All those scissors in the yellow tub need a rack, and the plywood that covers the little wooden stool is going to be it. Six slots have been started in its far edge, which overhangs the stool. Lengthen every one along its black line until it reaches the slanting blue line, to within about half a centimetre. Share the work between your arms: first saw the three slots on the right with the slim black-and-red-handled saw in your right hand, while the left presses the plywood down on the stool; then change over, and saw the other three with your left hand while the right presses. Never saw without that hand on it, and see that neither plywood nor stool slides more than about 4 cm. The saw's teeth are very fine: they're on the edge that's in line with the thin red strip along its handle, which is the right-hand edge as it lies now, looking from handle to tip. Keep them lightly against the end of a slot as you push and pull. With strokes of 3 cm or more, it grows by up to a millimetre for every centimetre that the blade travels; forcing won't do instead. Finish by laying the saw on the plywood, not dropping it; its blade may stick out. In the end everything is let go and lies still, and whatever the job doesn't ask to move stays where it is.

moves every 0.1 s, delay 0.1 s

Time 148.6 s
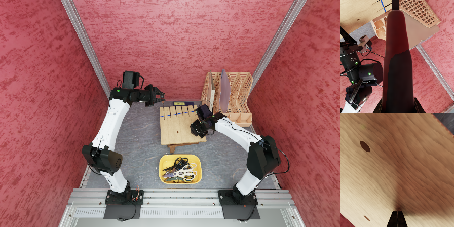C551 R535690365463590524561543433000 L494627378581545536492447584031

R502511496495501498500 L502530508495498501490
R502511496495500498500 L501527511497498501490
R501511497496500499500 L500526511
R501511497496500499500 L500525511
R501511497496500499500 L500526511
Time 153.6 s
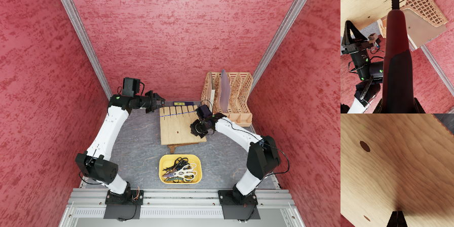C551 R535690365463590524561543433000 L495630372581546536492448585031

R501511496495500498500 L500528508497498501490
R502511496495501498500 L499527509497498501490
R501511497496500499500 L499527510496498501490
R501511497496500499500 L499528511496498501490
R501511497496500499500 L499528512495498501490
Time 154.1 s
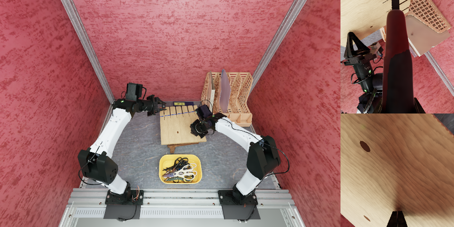C551 R535690365463590524561543433000 L495639375581546536493447585031

R502511496495501498500 L499525511495498500490
R502511496495500498500 L499519514495498500490
R501511497496500499500 L499516516495498500490
R501511497496500499500 L499513517495499501490
R501511497496500499500 L499509514496499501490
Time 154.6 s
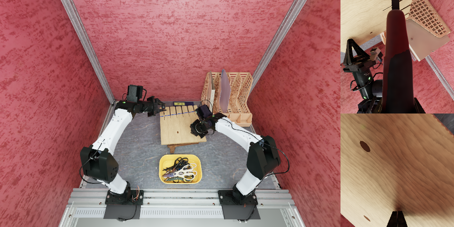C551 R535690365463590524561543433000 L495644378581546536492448585031

R502511496495501498500 L499502514496499501490
R502511496495500498500 L499497514497499500490
R501511497496500499500 L499498513497499501490
R501511497496500499500 L499504508496499501490
R501511497496500499500 L500509504495500501490
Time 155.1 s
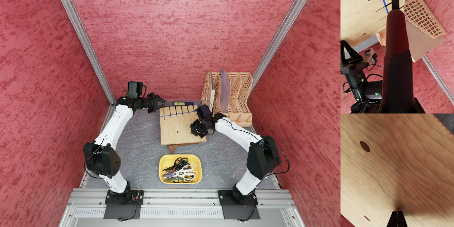C551 R535690365463590524561543433000 L495641382581546537491447584031

R501511496495500499500 L500510503495500501490
R501511496495500498500 L500509503496500501490
R501511496495500498500 L500509504496500501490
R501511497496500499500 L500507503497500501490
R501511497496501499500 L500504502
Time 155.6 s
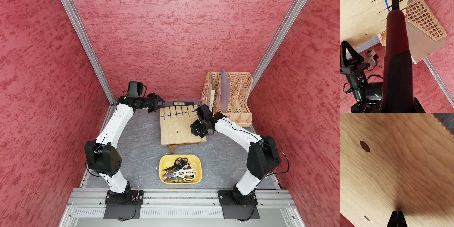C551 R535690365463590524561543433000 L495643383581547535492449586031

R501511497496500499500
R501511496495500498500
R502511496495500498500
R501511497496501499500
R501511497496500499500
R501511497496500499500 L500492494
R502511496495500498500 L500484487
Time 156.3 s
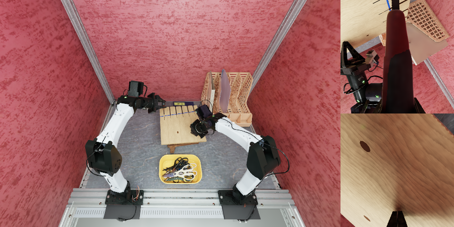C551 R535690365463590524561543433000 L495643383581548535492451587031

R502511496495500498500 L501475481
R501511497496500499500 L501469476
R501511497496500499500 L501464471
R501511497496500499500 L502463468
R502511496495500498500 L502468469
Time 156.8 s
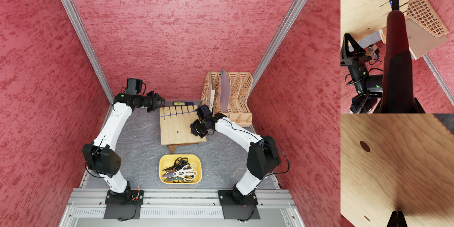C551 R535690365463590524561543433000 L495634377581548535492450586031

R502511496495500498500 L502473471
R501511497496500499500 L501491482
R501511497496500499500 L501505491
R501511497496501499500 L501516499
R501511496495500499500 L501523504
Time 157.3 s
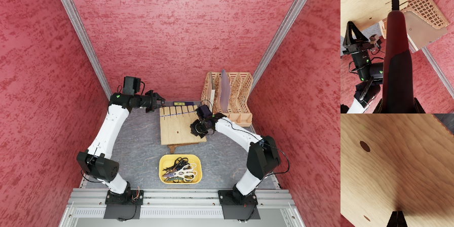C551 R535690365463590524561543433000 L495630372581548535492450586031

R502511496495500498500 L500523506
R502511496495500498500 L500522506
R501511497496500499500 L500521506
R501511497496500499500 L500522507
R501511497496500499500 L499523508
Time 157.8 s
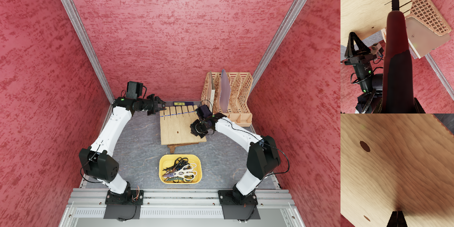C551 R535690365463590524561543433000 L495639375580548535493450586031

R501511496495500498500 L500524509
R502511496495500498500 L501506501
R501511497496500499500 L502489493
R501511497496500499500 L502474486
R501511497496501499500 L503463480
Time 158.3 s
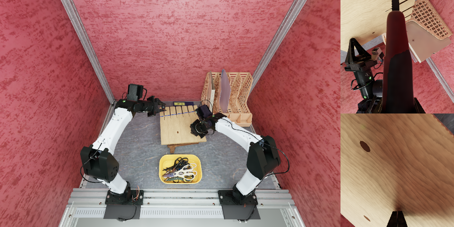C551 R535690365463590524561543433000 L495642376580548535492450586031

R501511496495500498500 L502460477
R502511496495500498500 L503461473
R502511496496500499500 L502481479
R501511497496500499500 L501500486
R501511497496500499500 L500516495497499500490
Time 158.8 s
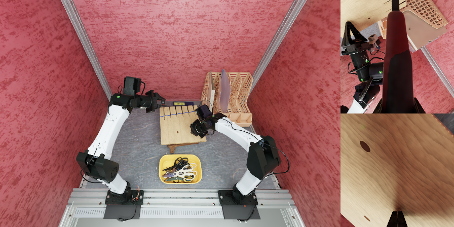C551 R535690365463590524561543433000 L495629372581547536492448585031

R502511496495500498500 L500524501497499500490
R502511496495500498500 L501523506
R501511497496500499500 L500522507
R501511497496501499500 L501522507
R501511497496500499500 L500522508
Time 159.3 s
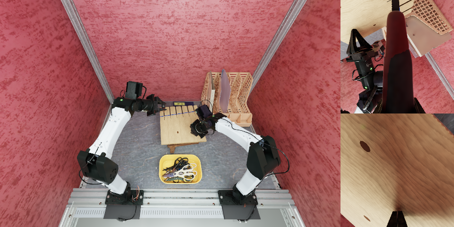C551 R535690365463590524561543433000 L495637373580549535493450586031

R502511496495500498500 L500522509
R502511496495500498500 L500521509
R501511496496500499500 L501519508
R501511497496500499500 L501514510
R501511497496500499500 L500509510
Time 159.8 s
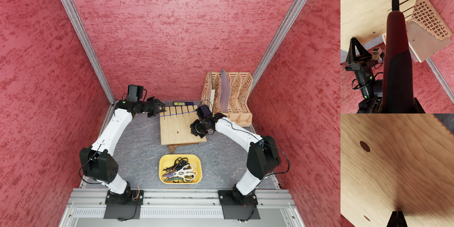C551 R535690365463590524561543433000 L495643376580548535492450586031

R501511496495500498500 L501505508
R502511496495500498500 L500498510
R501511497496501499500 L500490511
R501511497496501499500 L500490509
R501511497496500499500 L501495503
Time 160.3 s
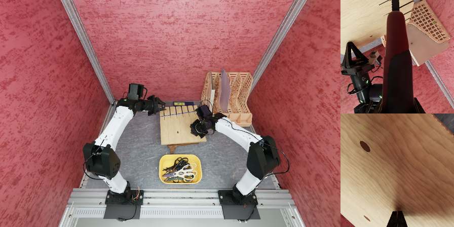C551 R535690365463590524561543433000 L495644381580548536491451586031

R502511496495500498500 L501500498
R502511496495500498500 L502502497
R501511496495500499500 L502501498
R501511497496501499500 L502501498
R501511497496500499500 L502501498
R501511497496500499500 L501501499
R502511496495500498500
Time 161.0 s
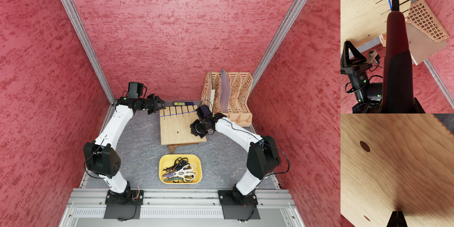C551 R535690365463590524561543433000 L495643381580548536491450586031

R502511496495500498500
R501511497496500499500
R501511497496501499500
R501511497496500499500
R502511496495500498500
R502511496495500498500 L501489491501500500490
R501511496496500499500 L502477482
R501511497496500499500 L502476481502500500490
R501511497496500499500 L501462475505499500490
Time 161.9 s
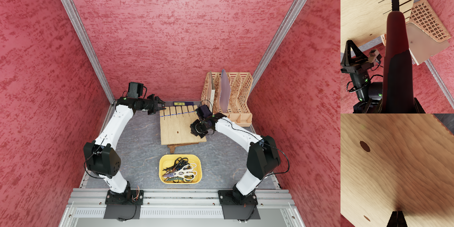C551 R535690365463590524561543433000 L495643380580549534492452587031

R502511496495500498500 L502452470507499500490
R502511496495501498500 L501451470507498500490
R501511497496500499500 L501453474511498500490
R501511497496500499500 L501458477514498501490
R501511497496500499500 L512467486519498502490
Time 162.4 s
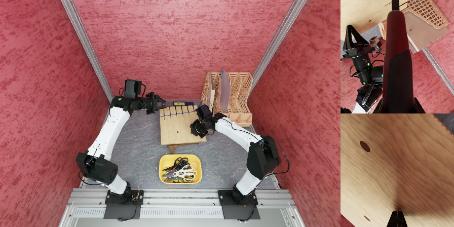C551 R535690365463590524561543433000 L496630370581546537493445583031

R502511496495501498500 L522473494524498502490
R502499496495500498500 L521481499522500508490
R502486497496500499500 L514486502519503514490
R512476496496501499514 L503487506517502518490
R521466497498500500513 L499494505513503521490
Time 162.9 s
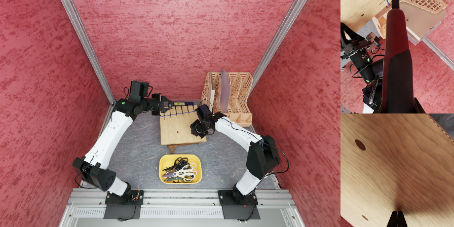C551 R536690363465591521561539431001 L504625367579545541502431572031

R520464502501500501509 L498502501509502519490
R528461504503500503519 L498508498506502520490
R533459504505500504519 L497509497505502520490
R535459503506499505510 L497506498506502519490
R536459503506499505518 L497508498506503521490
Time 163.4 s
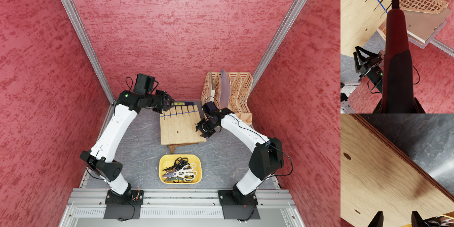C551 R547684360469594516562532428031 L506625368571557540521427565031

R536460502506498505518 L496511497506503522490
R529464503506497504509 L496511498506503520490
R525466503507497504509 L494517498506503522490
R520468502507497504509 L494521498506504525490
R513471503507497504505 L495525498507505527490
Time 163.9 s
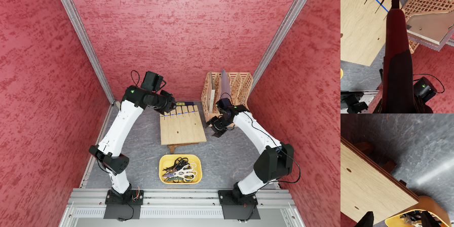C551 R561678360469594515561532428055 L507629367561569538542431559031

R507473505507498504500 L495529499508505529490
R500475507508498504500 L492534499508505530490
R499477508508499505500 L491535501509505530490
R499477509508500505500 L490540502509505530490
R499477509508500504500 L489545504509505530490
